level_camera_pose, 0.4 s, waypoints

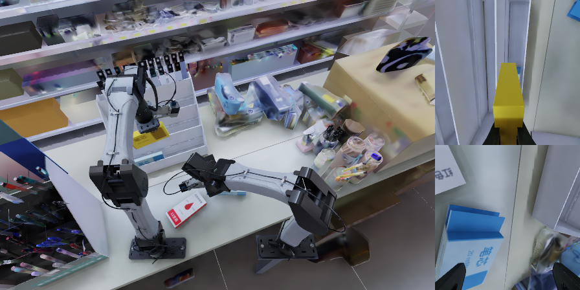R -43 769 394, -10 82 56, -36 -55 75, 92. L -240 623 501, 4 98 21, 39 18 -91, 16. Camera 886, -2 83 56, 100 2 0
R489692349490582556464445575092 L440656375504598521539518409016

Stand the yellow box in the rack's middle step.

R492694350495593536476464590092 L429656381490596525534527410000
